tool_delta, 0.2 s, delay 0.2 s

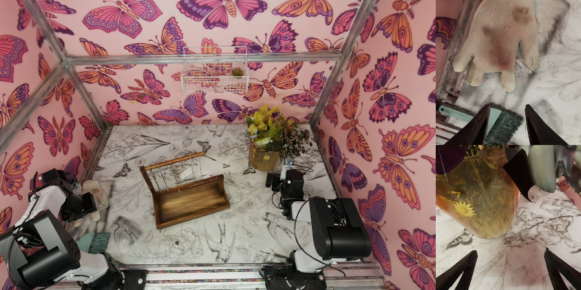R 261 807 500, 6 47 88, 100 1 -7, 95. L -508 807 335, -8 98 16, 88 -1 48, 51. Camera 885, -1 77 63, 100 1 0

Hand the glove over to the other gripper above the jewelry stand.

L504499546501502500499
